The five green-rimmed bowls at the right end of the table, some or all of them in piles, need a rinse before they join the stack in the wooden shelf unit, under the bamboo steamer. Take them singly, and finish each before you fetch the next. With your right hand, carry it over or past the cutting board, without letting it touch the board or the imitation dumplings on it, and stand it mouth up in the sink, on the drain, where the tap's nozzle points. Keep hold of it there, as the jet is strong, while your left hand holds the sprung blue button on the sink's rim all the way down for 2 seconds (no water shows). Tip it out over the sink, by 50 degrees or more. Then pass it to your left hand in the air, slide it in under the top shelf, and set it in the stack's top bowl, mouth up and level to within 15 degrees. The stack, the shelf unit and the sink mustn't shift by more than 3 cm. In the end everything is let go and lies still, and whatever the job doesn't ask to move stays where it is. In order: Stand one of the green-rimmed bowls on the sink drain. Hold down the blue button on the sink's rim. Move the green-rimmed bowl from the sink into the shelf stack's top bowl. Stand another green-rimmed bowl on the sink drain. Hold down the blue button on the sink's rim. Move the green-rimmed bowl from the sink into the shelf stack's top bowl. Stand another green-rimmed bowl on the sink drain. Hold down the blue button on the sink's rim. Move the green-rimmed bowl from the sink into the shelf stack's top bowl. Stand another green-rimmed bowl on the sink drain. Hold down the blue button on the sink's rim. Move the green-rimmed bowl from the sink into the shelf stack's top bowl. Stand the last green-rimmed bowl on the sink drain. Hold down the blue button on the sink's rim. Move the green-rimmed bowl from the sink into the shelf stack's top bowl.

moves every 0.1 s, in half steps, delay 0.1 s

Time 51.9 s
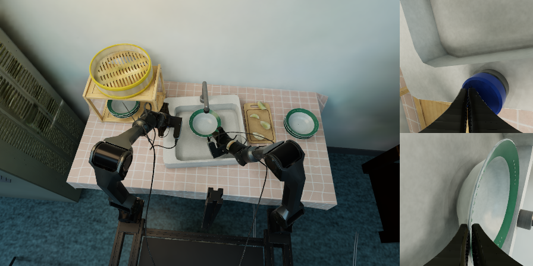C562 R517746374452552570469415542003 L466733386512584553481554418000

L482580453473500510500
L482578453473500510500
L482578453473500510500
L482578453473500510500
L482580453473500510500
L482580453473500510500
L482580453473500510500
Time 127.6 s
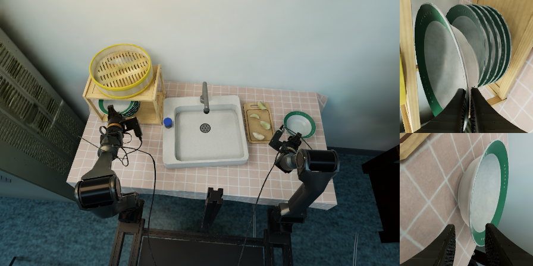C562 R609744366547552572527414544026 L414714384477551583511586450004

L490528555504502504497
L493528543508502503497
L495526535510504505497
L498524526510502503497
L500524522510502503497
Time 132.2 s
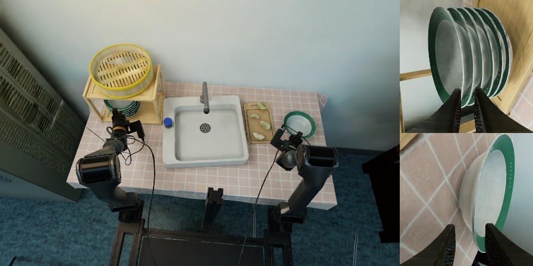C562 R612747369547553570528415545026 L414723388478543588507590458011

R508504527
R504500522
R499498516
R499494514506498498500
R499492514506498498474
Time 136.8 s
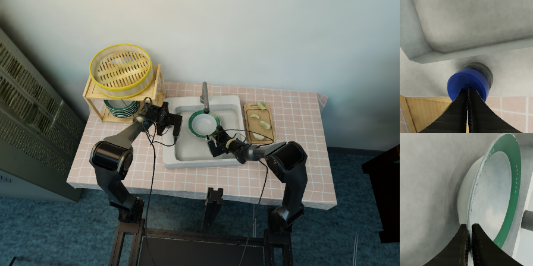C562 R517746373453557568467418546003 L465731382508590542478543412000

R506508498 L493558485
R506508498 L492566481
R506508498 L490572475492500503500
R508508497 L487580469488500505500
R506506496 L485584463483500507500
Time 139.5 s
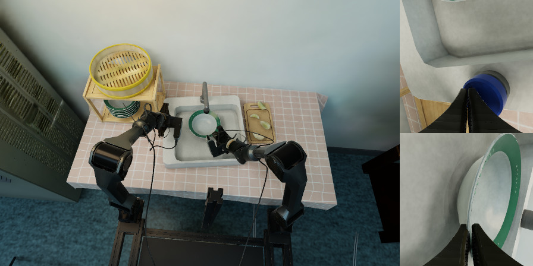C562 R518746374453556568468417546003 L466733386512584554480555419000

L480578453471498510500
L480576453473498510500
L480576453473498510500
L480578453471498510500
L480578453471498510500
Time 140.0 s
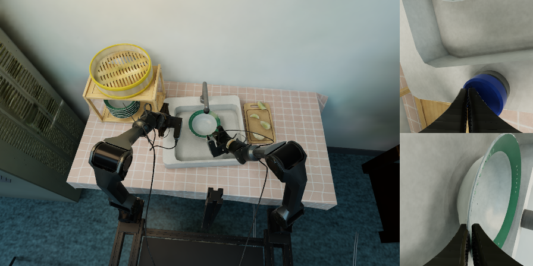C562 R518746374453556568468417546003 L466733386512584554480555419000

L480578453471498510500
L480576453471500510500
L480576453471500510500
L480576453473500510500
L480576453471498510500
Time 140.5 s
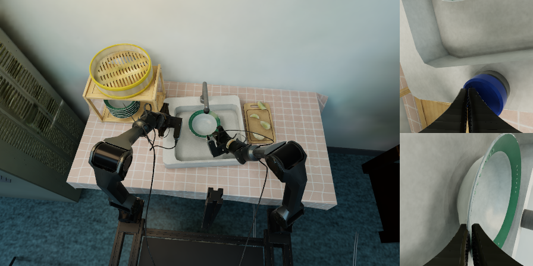C562 R518746374453556568468417546003 L466733386512584554480555419000

L480578453471498510500
L480578453471498510500
L480576453471498510500
L480576453471498510500
L480576453471498510500
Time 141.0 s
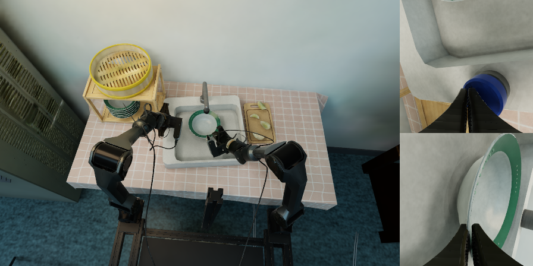C562 R518746374453556568468417546003 L466733386512584554480555419000

L480576453471498510500
L480576453471498510500
L488532477473498510500
L496486500473498510500
L493466493471498510500
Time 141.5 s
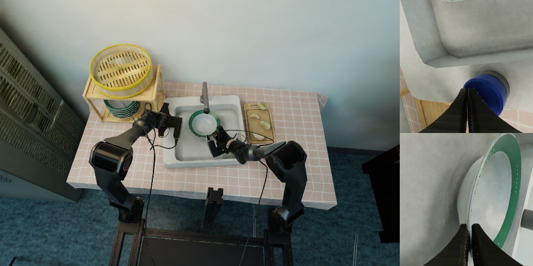C562 R518746374453556568468417546003 L466732386511586549479551416000

L491446489479498508500
R496476504504500502498 L500444476490504503500
R495452508510500505498 L514430475504508498500
R493426509515500509498 L535436457517518493526
R489404513519500513498 L549448440523524490526
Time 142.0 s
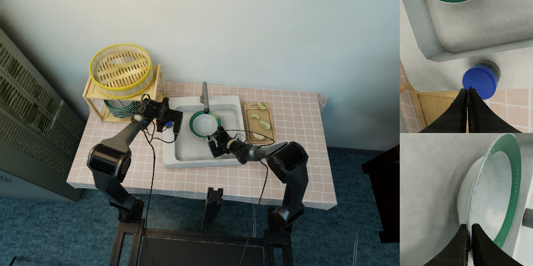C562 R519746372454558567466419547003 L468720381511589544475545414008

R487390509519500515498 L571472410533536485518
R484380505519500517498 L586486395542544479500
R487392489513500517498 L593494388548550474500
R490406473509500517498 L593498388550552470500
R491418457502502522498 L582498399546550470500
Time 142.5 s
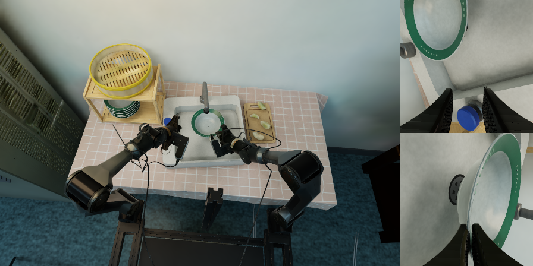C562 R522736368454558568467418547003 L482718360534575556461566436026

R490424447500504524498 L571496408542546471500
R491430433489512535498 L553492432532536475500
R492434424481518544498 L540490451524526480500
R491440437472530556498 L524490476517516487500
R488444451467538565498 L513490493509508493500
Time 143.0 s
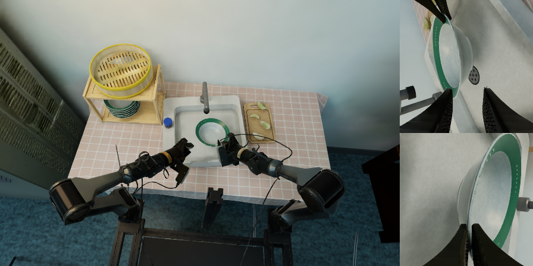C562 R526731350453563561484425564003 L493719343561554558460584464026

R482444473464548571498 L508490499506502496500
R477444488462554575498 L506492502
R474444504464556575498 L504492502
R473446512464558577498 L504492504
R471446518470554573498 L502494502
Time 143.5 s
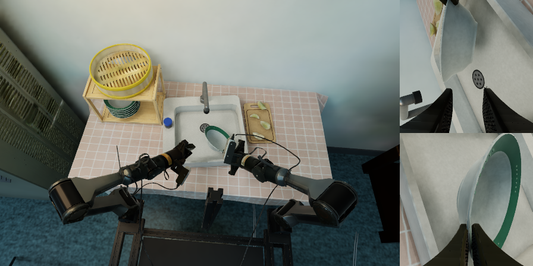C562 R526730344452565559533451581003 L494719343562552558460585466026

R471446518473548568498
R472444520484536555498
R472442520492528547498
R472442520505514532498
R472442520512504523498
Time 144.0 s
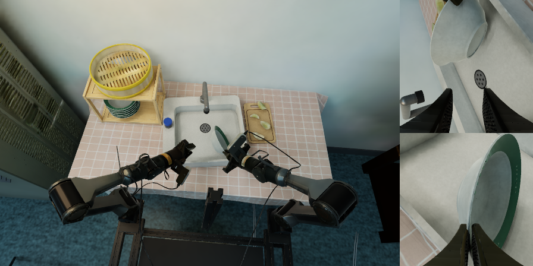C562 R526730344452566558569487571003 L494718343563551558460586467026

R472444522525490508498
R472444520532482497498
R472444520545466482498
R474444522552458474498
R472446520559450465498
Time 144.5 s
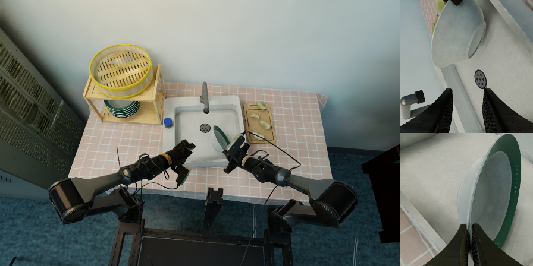C562 R526730343452566558557473578003 L494718343563551558461586467026

R472446520563444461498
R474446520567440457498
R474444522567440457498
R474444522567438455498
R472444522567438457498
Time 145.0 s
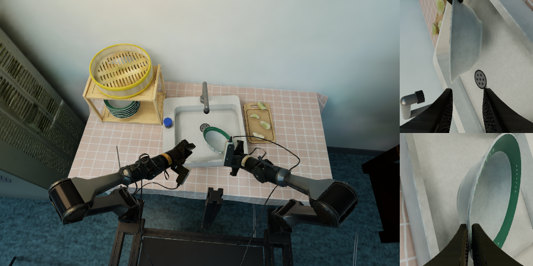C562 R527731343452566558511439579003 L494718343563551558461586467026

R472444522561446463498
R474444524556454469498
R474444524548462478498
R474444524543468485498
R472444522534480497498
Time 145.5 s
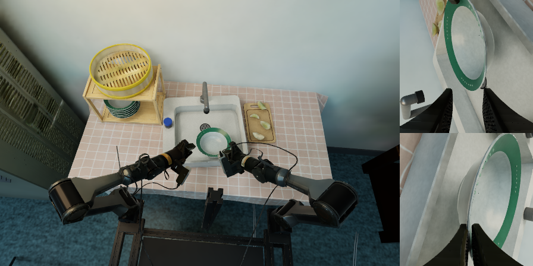C562 R528732343452566557462425554003 L494718343563551558461586467026

R472444522527490506498
R472444522521496512498
R472444524519498517498
R472444522517498517498
R472444522517498517498
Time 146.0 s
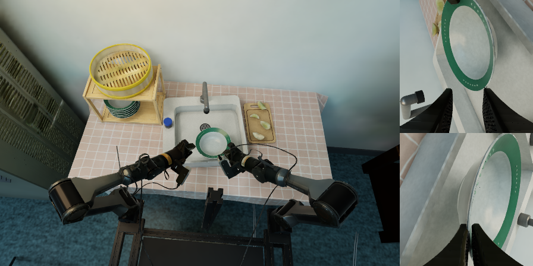C562 R528731344451565558457424549003 L494718343563551558461586467026

R476448520517498515498
R479458518513500511498
R487474511509500507498
R494488504
hold
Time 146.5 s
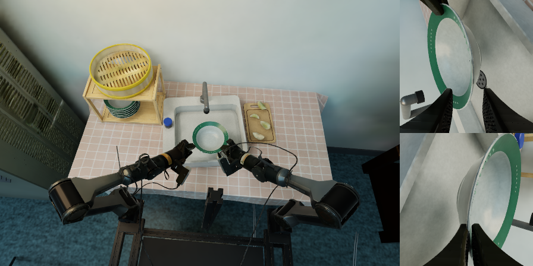C562 R524725346447558562461418543003 L494718343563551558461586467026

hold
hold
hold
L513512511502502500500
L526522520
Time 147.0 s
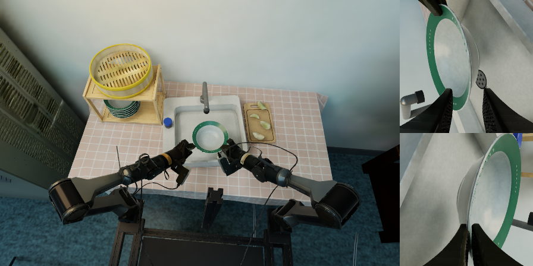C562 R524725346447557563462418543003 L494718343563551559461586467026

L528524524
L526520524
L524516522
L524514522
L517512517
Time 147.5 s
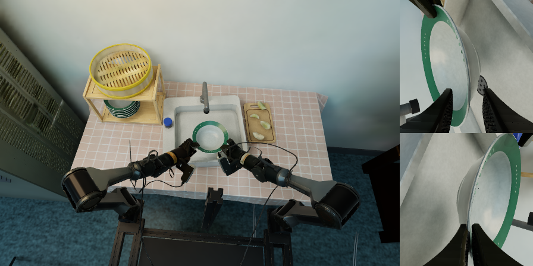C562 R524725346447557563462418543003 L499723347563551558461586468026

L511508511
L504506506
L502506504
L502506504502500500474
L500506504502500500474
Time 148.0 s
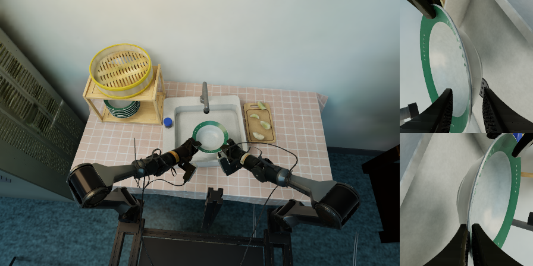C562 R524725346447557563462418543003 L500723348564550559461587468013

L500508504502500502488
L500502504
L500502504
L500504504
hold
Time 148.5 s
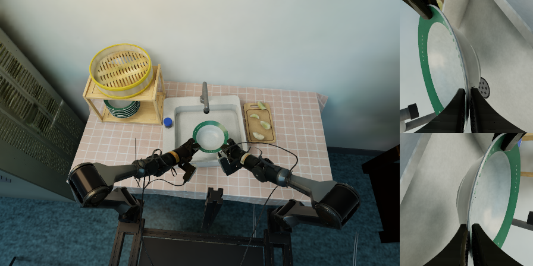C562 R525725347447557563462418543003 L500724348564550559460586469004

hold
hold
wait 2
R498502498498500500514
R498500500498500500514
R498500500500500500510
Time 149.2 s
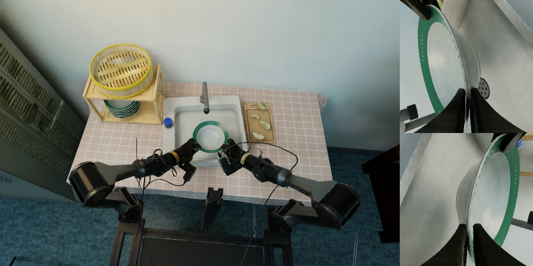C562 R524724346447557562462418543015 L500725348563551559460586469004

R504504504 L500494500
R513494491 L500494500
R522484480 L500494500
R537468463 L479500492498498500498
R546460448 L459506483496496502498
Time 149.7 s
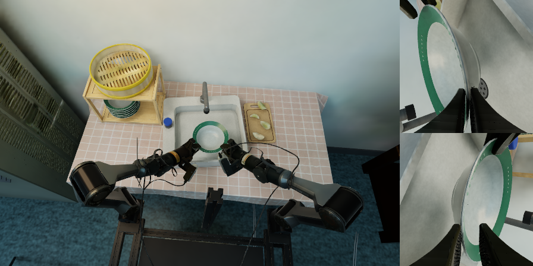C562 R525720344446555563463417541016 L500725348563550559461586468004

R546472450496500496500 L414506475494486502498
R543490454493500493500 L379504469494478504498
R530506472491502493500 L356490475496466502498
R521516484493502493500 L346482482498458502498
R515520493494502494500 L343474490498448502498
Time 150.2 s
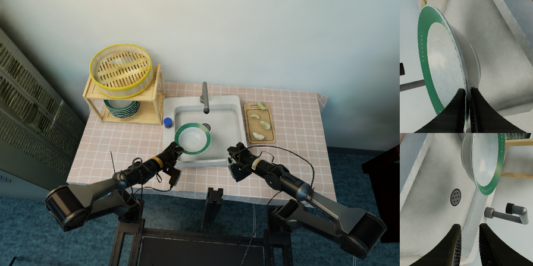C562 R530713337445555563463416541016 L477723344551552568467586460004

R514518495496502494500 L341470493498442502498
R512518495496502494500 L351474498498440502498
R512518495496502494500 L364480503496440504498
R510516495496502496500 L381480515496442504498
R508510497 L392476525498446504498
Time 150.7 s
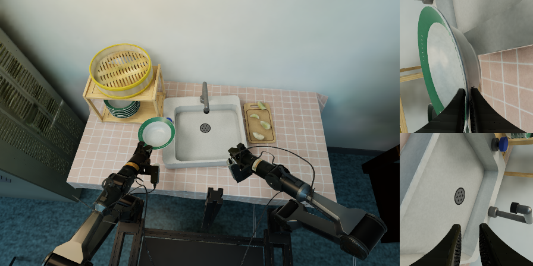C562 R532715337446557562462418542016 L447718345518553583486585449004

R504504500 L399470546502450504498
L401472564502452504498
L405474588502458504498
L408470606506464504498
L417470613508470501498
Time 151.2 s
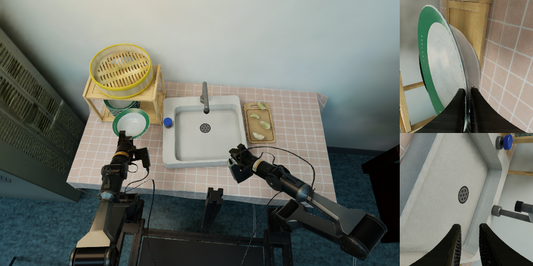C562 R532716337447557562461418543016 L427714358488554583503584446004

L423474614510476501498
L443480593510484501498
L458486572510488499498
L477488542508494499498
L488490523506496500498
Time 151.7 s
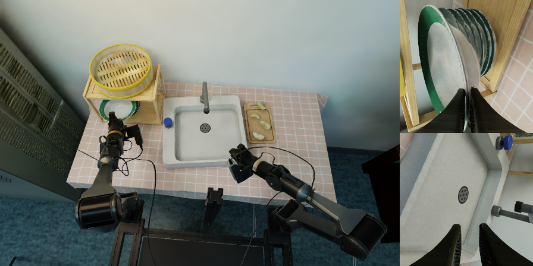C562 R532716337447557562461418542016 L417713374478552582508585448004

L495490510
L497492508
L497490508
L497490508
L498492506
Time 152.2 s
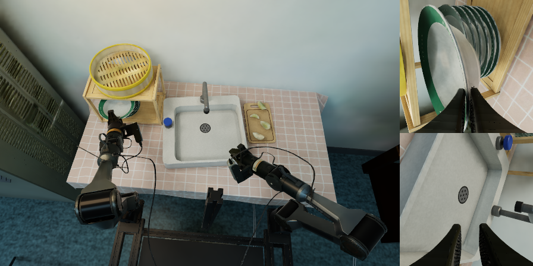C562 R532715337447557562462418543016 L416712376478551583509586449004

L498494504
L500498502
hold
hold
hold
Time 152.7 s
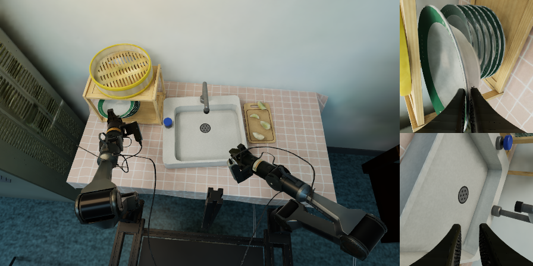C562 R532715337447557562462418543016 L416712377477550583509586450004

hold
hold
L500500520500502500498
L497500542500504502498
L493502563
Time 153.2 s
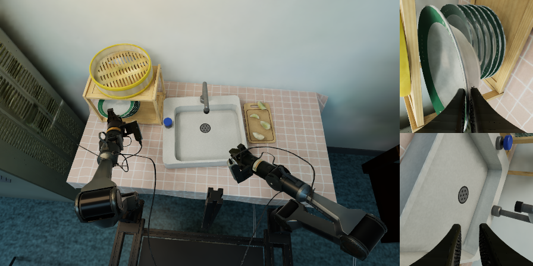C562 R532715337447557562462418543016 L415712378477551583509586450004

L490504573502504504498
L489514569504504504498
L491522561508504503498
L494528547508502503498
L497528536510502503498
